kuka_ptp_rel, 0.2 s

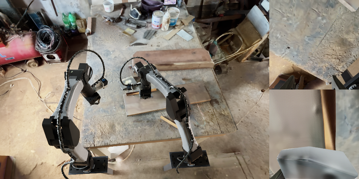R joints 28 134 119 -75 0 -59, 405 -66 75, 1 0 -100, 100 -5 1, 75. L joints -5 100 94 -82 7 45, 319 231 183, 2 -12 -99, -77 -63 6, 54. Camera -87 18 975, 50 -2 -87, -5 -100 -1

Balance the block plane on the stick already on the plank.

R: PTP_REL {A1 0.37, A2 8.57, A3 13.50, A4 -4.24, A5 -0.14, A6 -3.56}
R: GRIP(35.0)
L: PTP_REL {A1 4.43, A2 -2.63, A3 -1.91, A4 -1.02, A5 -2.27, A6 0.88}
L: GRIP(54.1)
